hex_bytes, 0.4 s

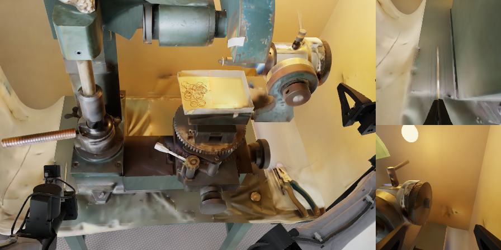R 388 427 451, -31 0 95, 95 2 31, 91. L -245 861 401, -6 59 80, 99 -4 10, 2. Camera 907, 9 79 61, 99 -11 0

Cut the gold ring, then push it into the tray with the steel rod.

8008008008008008000018E8839585953929811FFF
